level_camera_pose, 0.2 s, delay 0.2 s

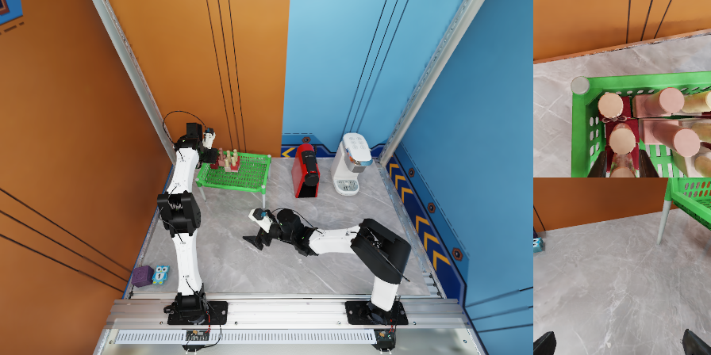R -65 770 392, -88 34 33, 35 0 94, 94. L -253 709 709, 13 80 58, 98 0 -20, 24. Camera 892, 0 77 64, 100 1 0
R484692348412534533535500594094 L437677427513580558598500480024

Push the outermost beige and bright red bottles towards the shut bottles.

R484692348412534533535500594095 L436670422512580558598499480023
